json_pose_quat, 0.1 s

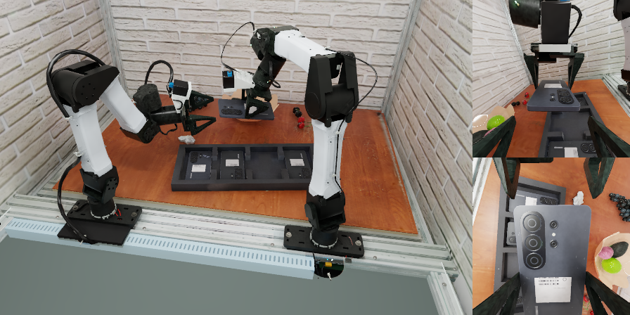R 307 -56 223, 11 43 -90, 93 26 24, 78. L 280 49 219, 26 -96 10, -94 -27 -22, 92. Camera -601 -174 701, 80 13 -59, 16 -99 0
{"right": {"position": [0.307, -0.056, 0.223], "rotation": [0.084, -0.569, -0.791, -0.211], "gripper": 0.078}, "left": {"position": [0.280, 0.049, 0.219], "rotation": [0.384, 0.484, -0.466, 0.634], "gripper": 0.092}}

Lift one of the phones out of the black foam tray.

{"right": {"rotation": [0.083, -0.569, -0.790, -0.211], "gripper": 0.037}, "left": {"position": [0.285, 0.034, 0.217], "rotation": [0.385, 0.483, -0.467, 0.633]}}
